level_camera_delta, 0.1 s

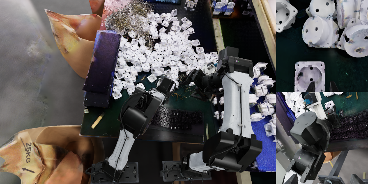R 207 664 328, -48 85 20, 69 51 -51, 72. L 128 941 425, 13 88 46, 97 -2 -25, 22. Camera 982, 0 90 43, 100 0 0

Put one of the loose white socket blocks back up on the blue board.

R500500500500500500499 L501504509502501502501
